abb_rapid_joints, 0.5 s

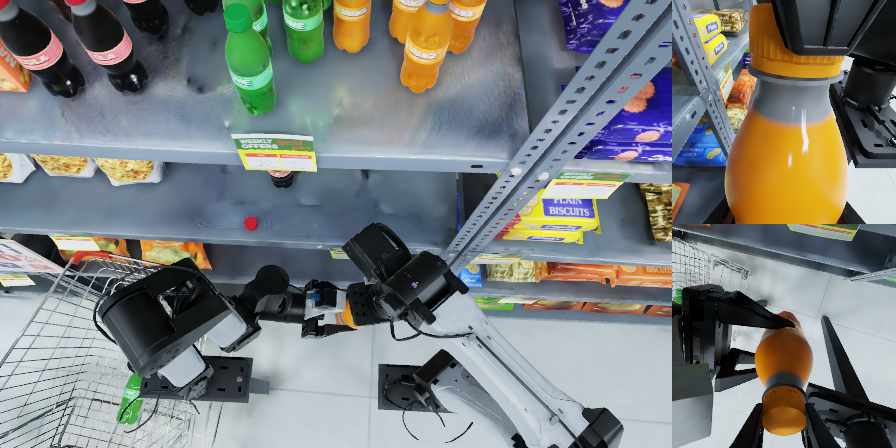R joints 42 60 56 -75 -7 30, 122 -92 155, 5 21 -98, 22 -95 -20, 28. L joints -47 98 8 69 41 14, 128 -66 62, 0 -96 -28, -100 0 0, 53. Camera -29 -44 910, 37 2 -93, 4 -100 0
T_ROB_R: MoveAbsJ [42.2,60.2,56.4,-75.5,-6.8,29.9], vmax, fine, tool0;
T_ROB_R: g_MoveTo 28.0;
T_ROB_L: MoveAbsJ [-46.5,98.1,7.7,68.5,41.2,14.5], vmax, fine, tool0;
T_ROB_L: g_MoveTo 53.0;

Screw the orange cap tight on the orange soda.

T_ROB_R: MoveAbsJ [43.2,60.2,56.0,-76.1,-7.3,65.0], vmax, fine, tool0;
T_ROB_R: g_MoveTo 16.1;
T_ROB_L: MoveAbsJ [-46.2,98.5,8.0,68.9,42.4,13.7], vmax, fine, tool0;
T_ROB_L: g_MoveTo 39.9;
